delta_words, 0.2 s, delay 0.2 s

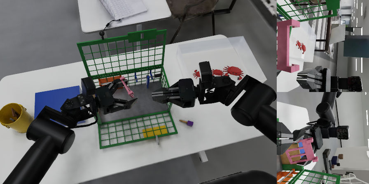R 60 607 307, -98 18 -2, -1 7 100, 3. L -26 640 345, 89 13 44, 45 -3 -89, 72. Camera 863, 0 88 47, 100 0 0

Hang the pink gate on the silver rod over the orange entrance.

R right 31 down 79 near 68 tipnear 8 cw 33 tipright 13 close 1 L left 44 down 1 away 26 tipnear 8 ccw 35 tipleft 5 close 41
